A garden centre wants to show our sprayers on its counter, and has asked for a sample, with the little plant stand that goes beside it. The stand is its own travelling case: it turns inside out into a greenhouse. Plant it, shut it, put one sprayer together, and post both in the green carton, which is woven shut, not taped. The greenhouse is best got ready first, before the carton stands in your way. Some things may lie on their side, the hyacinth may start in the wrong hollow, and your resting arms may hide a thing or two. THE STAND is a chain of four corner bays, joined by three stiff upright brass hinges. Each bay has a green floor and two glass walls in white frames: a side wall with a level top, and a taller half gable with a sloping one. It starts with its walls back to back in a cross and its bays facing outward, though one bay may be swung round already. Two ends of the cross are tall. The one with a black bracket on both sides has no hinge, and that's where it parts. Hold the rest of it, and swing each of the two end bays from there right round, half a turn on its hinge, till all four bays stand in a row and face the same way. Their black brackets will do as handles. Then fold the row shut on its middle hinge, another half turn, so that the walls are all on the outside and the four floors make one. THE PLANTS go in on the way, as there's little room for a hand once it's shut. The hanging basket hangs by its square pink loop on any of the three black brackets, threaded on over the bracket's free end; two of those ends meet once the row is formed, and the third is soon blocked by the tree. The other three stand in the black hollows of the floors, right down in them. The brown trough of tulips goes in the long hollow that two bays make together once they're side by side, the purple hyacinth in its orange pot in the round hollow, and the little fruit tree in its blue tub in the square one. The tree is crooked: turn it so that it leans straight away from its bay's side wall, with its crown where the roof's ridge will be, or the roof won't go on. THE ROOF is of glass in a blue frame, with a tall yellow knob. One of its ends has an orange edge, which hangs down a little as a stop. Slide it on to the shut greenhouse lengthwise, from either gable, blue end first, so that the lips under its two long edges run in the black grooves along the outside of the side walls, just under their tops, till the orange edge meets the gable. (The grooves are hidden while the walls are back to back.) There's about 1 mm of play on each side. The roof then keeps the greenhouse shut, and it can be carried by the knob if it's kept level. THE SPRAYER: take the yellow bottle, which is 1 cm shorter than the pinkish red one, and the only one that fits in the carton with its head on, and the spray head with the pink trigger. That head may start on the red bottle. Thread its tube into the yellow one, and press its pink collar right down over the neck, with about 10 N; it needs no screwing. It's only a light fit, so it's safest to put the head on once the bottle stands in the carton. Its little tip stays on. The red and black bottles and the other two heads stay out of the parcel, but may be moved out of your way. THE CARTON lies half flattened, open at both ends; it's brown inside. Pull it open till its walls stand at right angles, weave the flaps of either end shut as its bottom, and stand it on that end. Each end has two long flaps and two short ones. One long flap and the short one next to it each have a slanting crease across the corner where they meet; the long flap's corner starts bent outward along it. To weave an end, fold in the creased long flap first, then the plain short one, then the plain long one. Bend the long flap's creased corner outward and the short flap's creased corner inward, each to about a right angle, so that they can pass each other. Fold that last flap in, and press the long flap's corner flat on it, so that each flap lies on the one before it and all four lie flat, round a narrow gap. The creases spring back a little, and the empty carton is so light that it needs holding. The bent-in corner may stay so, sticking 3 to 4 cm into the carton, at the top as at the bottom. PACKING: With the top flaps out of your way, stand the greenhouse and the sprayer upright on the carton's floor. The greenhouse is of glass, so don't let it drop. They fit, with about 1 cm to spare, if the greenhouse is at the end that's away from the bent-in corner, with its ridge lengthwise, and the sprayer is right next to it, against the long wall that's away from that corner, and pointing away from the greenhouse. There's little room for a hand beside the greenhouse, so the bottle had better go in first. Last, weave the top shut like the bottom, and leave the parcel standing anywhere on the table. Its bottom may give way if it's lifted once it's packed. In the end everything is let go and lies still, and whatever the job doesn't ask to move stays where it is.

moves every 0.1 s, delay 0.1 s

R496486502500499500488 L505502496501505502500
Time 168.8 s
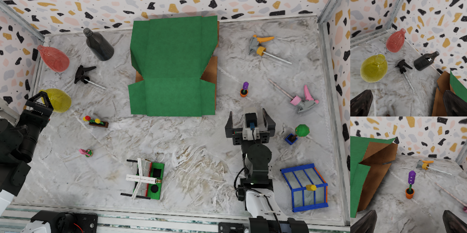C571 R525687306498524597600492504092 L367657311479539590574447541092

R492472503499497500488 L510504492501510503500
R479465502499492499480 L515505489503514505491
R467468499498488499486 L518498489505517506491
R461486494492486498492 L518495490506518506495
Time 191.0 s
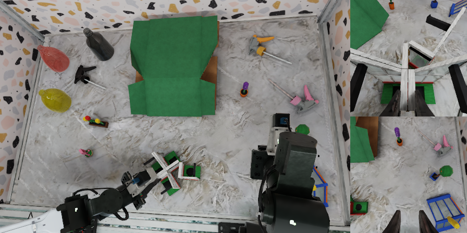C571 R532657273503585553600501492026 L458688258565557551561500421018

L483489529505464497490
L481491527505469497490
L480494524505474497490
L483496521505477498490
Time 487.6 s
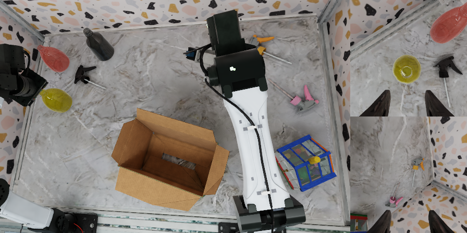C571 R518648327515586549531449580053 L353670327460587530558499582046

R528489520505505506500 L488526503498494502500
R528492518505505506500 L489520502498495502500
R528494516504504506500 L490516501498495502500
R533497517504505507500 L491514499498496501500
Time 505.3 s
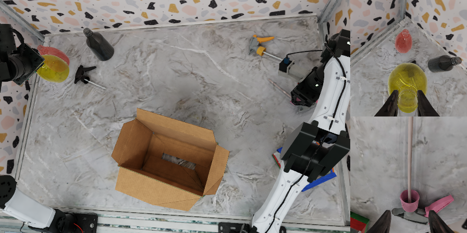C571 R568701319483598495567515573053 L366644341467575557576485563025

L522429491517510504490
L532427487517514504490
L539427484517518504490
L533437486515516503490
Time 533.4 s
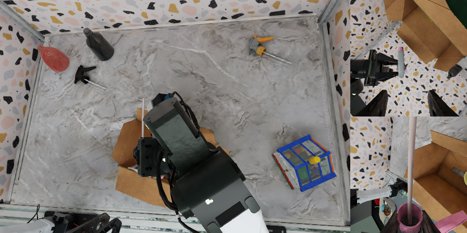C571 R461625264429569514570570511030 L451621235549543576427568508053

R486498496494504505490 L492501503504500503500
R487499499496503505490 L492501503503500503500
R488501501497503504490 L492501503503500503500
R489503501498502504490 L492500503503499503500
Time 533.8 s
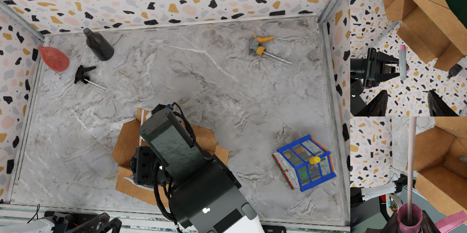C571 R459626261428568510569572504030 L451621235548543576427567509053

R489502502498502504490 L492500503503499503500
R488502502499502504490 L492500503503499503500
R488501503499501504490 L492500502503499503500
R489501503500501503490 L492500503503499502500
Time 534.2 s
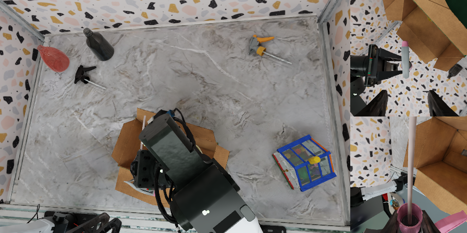C571 R458629258427568508568573500030 L450621235548543576426567509053

R490499505501501503490 L493500502503499502500
R490497506501501503490 L494500502
R491496507502501503490 L494500502
R491496508502501503490 L494500502
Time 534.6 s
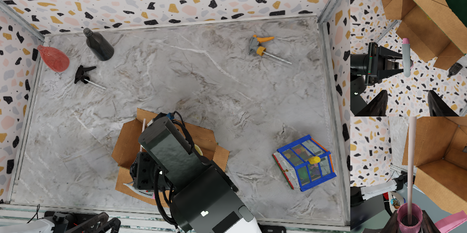C571 R458630257427568507568573499030 L450621235548543577426566509053

R491496508502501503490 L494500502
R491496508502501503490 L494500502
R491496508502501503490 L495501501
R492497508502501502490 L496501501
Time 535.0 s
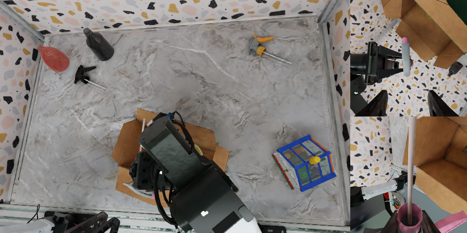C571 R458630258427568507568574498030 L450621236547542577425566510053

R492497508502501502490 L497501501
R492497508502501502490 L498501500
R492497508502501502490
R492497508502501502490
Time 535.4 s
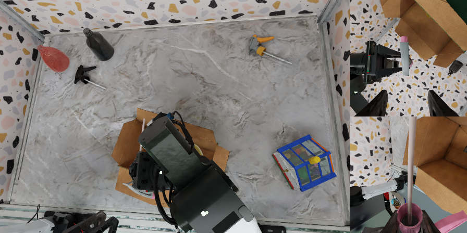C571 R458629258427567507568574498030 L449621236547542578425565510053

R492497507502501502490
R494498507
R495500506
R497501505
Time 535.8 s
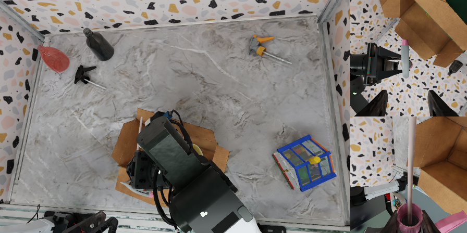C571 R457628258425566508566575499030 L449621236547542578425565510053

R497502504
R498502504
R498502504
R498502504
R498502504
R498502504
R498502504
R498502504
R498502504
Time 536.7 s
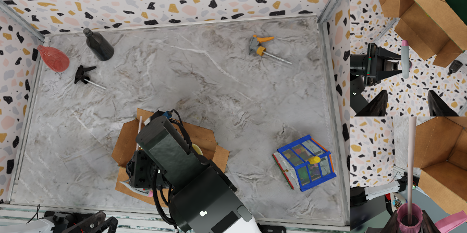C571 R456629259425566508566575499030 L449621236547542578425565510053

R499501503
hold
hold
hold
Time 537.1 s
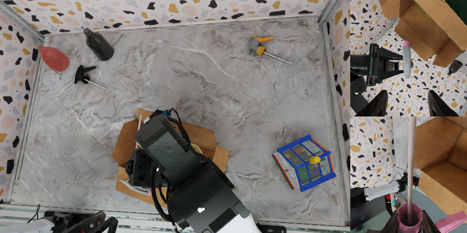C571 R456629259425566508566575499030 L449621236547542578425565510053

L505504510498500499500
L510508519496499498500
L515511525495499498500
L520511525496501497500
L520508514497503498500
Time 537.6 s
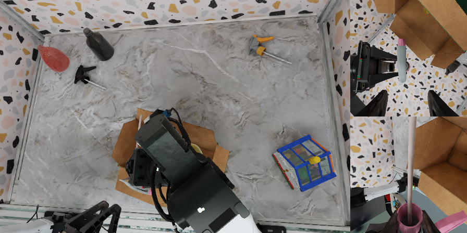C571 R456629260426566509566575499030 L450625243543543579424565505053

L520506511497504498500
L520503511498504497500
L518506514498503497500
L516506510498504498500
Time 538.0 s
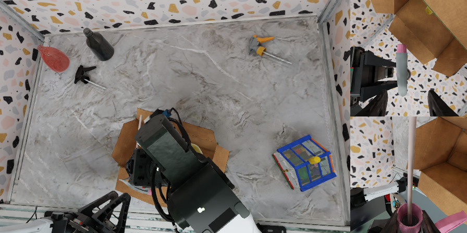C571 R456629260426566509566575499030 L453627247543544579424565505053

L515503508498504497495
L514500506498504497495
L512501507498503497500
L512501508499503498500
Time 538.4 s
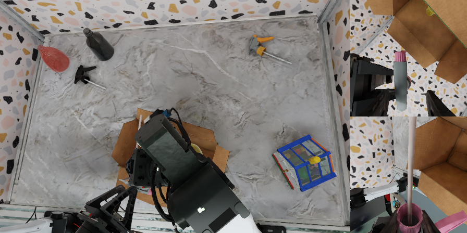C571 R456629260426566509566575499030 L455629250544544578425565506049

L512503508499503498500
L512503508499503498500
L511501506499503498500
L510499503499502497500
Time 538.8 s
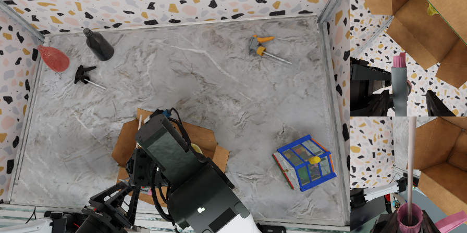C571 R456629260426566509566575499030 L457630252544544578424565506049

L508498502498502497500
L508499501498502498500
L507500501498502498500
L507499502499502498500
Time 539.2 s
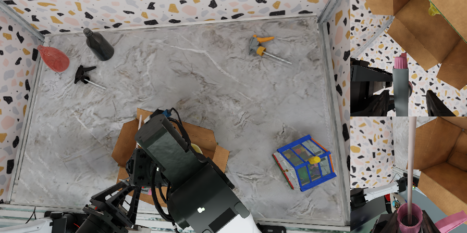C571 R456629260426566509566575499030 L457630252545544578425565506049

L507499502499502498500
L507499502
L507500502
L506500502
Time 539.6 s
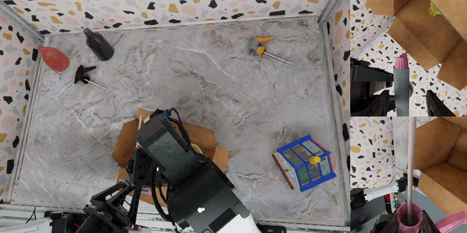C571 R456629260426566509566575499030 L457630252545544578425566507049

L505500501
L505500500
L505500500
L504499500
L504499501
L504499501
L504499500
L504499501
L504499501
L504499501
L504499501
L504499501
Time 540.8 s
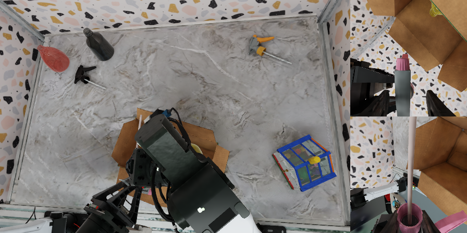C571 R456629260426566509566575499030 L458630252546544577425566507049

L504499500
L503500500
L502500500
hold
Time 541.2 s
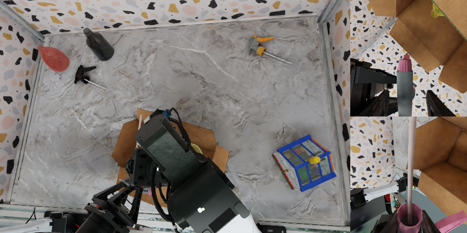C571 R456629260426566509566575499030 L458630252547544577426567507049

hold
L501500500500500500460
L501500500500500500460
L501500500500500500471
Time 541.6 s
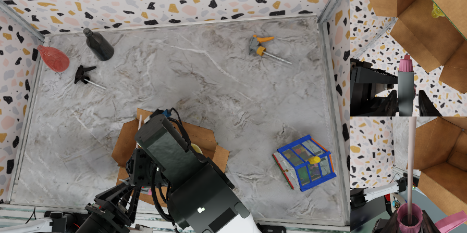C571 R456629260426566509566575499030 L458630252547544576426567507020

L501500500499500500481
L501500500499500500481
L501500500499500500481
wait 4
R500499500501500500516
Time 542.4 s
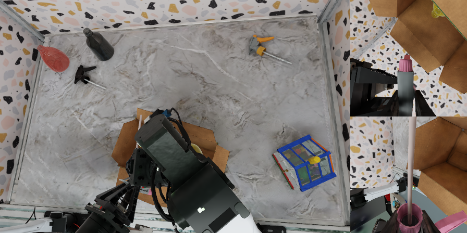C571 R456629260426566509566575499030 L458630252547544576426567507020

R500500500501500500516
R500500500501500500514
hold
L499498500
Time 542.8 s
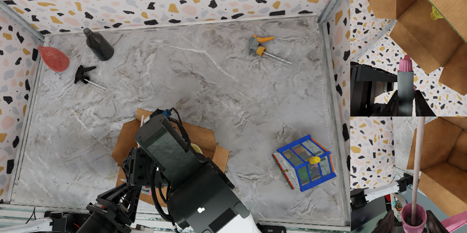C571 R456629260425566509566575499044 L459631252547546576425566507020

L499498500
R510492499 L499498500
R520484499 L499498500
R527479498 L499498500
R528480496
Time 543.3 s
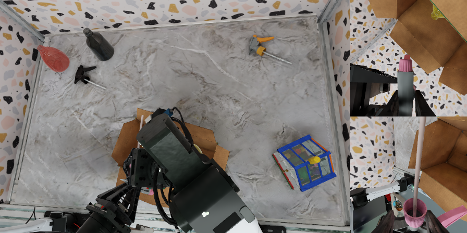C571 R459623260425565512565576500045 L459630252547545576426567506020

R519492493498497498500
R511503492496497497500
R505509494495497497500
R503509497495498497500
